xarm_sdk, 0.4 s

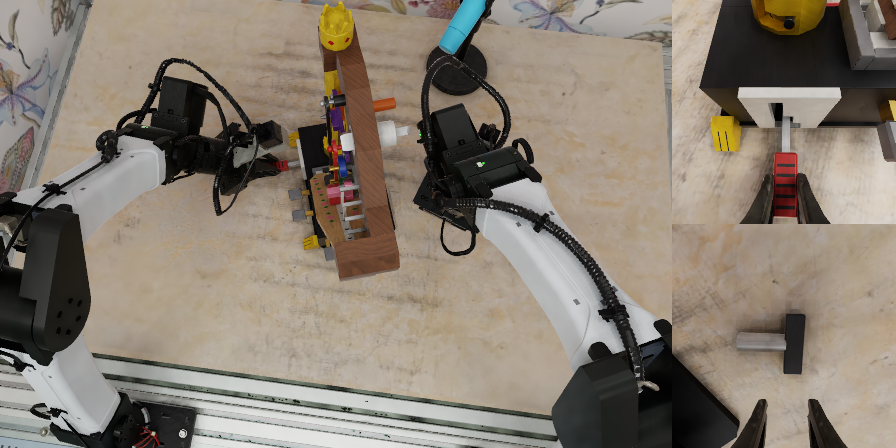R 397 -142 62, 23 -8 -97, -35 -94 0, 29. L 435 151 29, 22 -69 -69, -95 -31 0, 16. Camera 159 1 764, 25 4 -97, 13 -99 -1
right.set_servo_cartesian([397.0, -142.4, 62.4, -179.7, -13.8, -20.5])
right.set_gripper_position(267)
left.set_servo_cartesian([435.2, 150.8, 28.7, 179.7, -46.8, -72.0])
left.set_gripper_position(145)

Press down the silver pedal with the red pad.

right.set_servo_cartesian([397.0, -142.3, 62.7, -179.6, -13.9, -20.5])
left.set_servo_cartesian([437.9, 149.8, 15.7, 180.6, -51.1, -73.7])
left.set_gripper_position(0)
